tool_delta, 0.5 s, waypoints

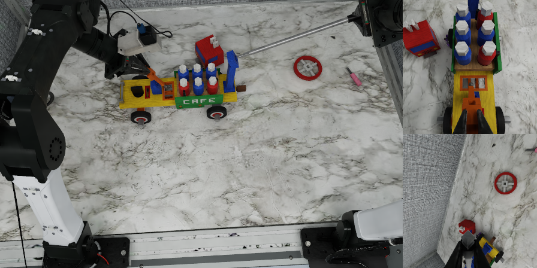R 307 476 446, -12 76 64, 35 64 -69, 14. L -143 622 426, 64 77 5, 7 0 -100, 11. Camera 790, -1 93 38, 100 1 0

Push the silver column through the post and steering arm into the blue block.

R500500500500500500486 L496503515499500500489
